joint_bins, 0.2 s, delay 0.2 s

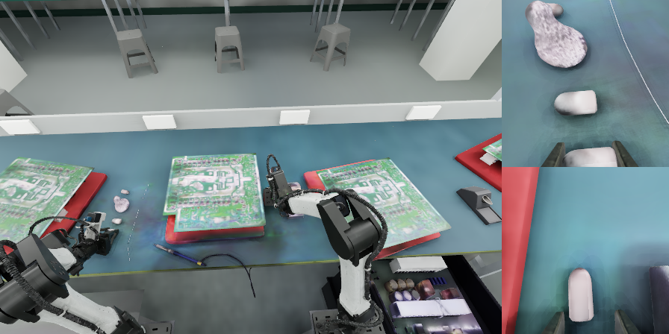R joints 24 117 66 0 11 17, 463 -141 15, 65 8 -76, 7 -100 -5, 36. L joints 46 104 38 12 45 45, 333 476 16, 80 -21 -57, -25 -97 -1, 34. Camera -62 -18 830, 64 -4 -77, -6 -100 0

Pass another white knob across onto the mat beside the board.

128 128 128 128 128 128 94 129 127 127 130 127 126 0
